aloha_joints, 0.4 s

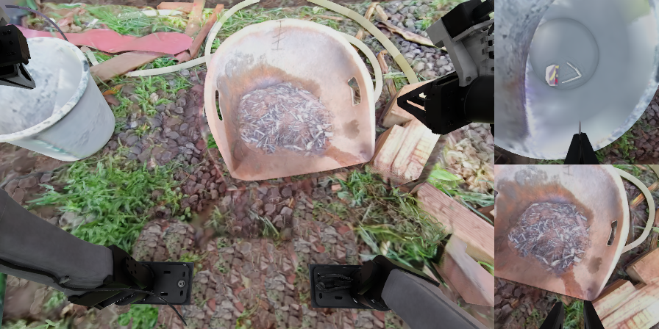R joints -22 69 68 -57 -28 -38, 298 -259 275, 60 28 -75, 41 -91 -1, 19. L joints 27 109 113 -82 -3 6, 350 418 254, 16 15 -98, 37 -92 -8, 1. Camera 53 0 590, 37 2 -93, 2 -100 -2
[0.474, 1.900, 1.974, -1.429, -0.048, 0.098, 0.01, -0.383, 1.200, 1.180, -1.002, -0.495, -0.669, 0.21]

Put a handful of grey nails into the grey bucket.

[0.611, 2.173, 2.160, -1.457, 0.010, 0.299, 0.00, -0.383, 1.200, 1.180, -1.002, -0.495, -0.669, 0.21]
